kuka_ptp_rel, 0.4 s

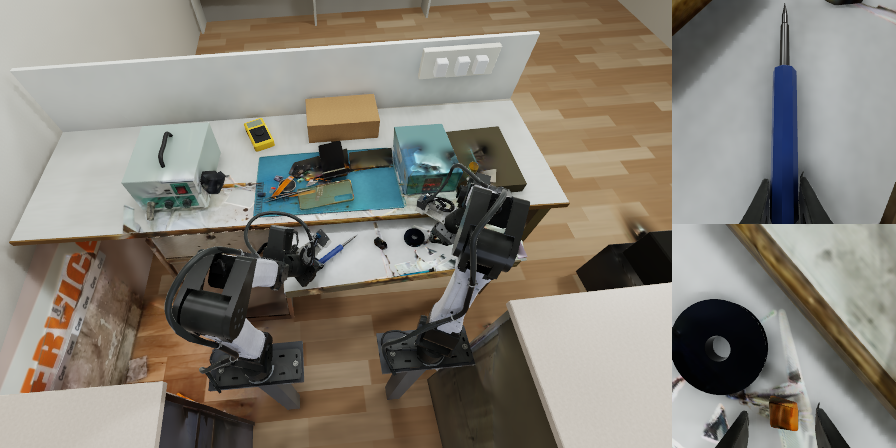R joints -27 106 61 -39 -20 -73, 322 -305 23, 25 26 -93, 74 -68 1, 41. L joints -17 87 23 8 27 31, 264 48 17, 36 -57 -74, -83 -55 2, 18. Camera -192 17 910, 55 -3 -84, -9 -100 -2

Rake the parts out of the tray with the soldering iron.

R: PTP_REL {A1 -0.08, A2 0.02, A3 -0.07, A4 0.12, A5 0.05, A6 -0.11}
R: GRIP(0.0)
L: PTP_REL {A1 0.03, A2 0.05, A3 0.05, A4 0.05, A5 0.01, A6 0.01}
L: GRIP(41.9)
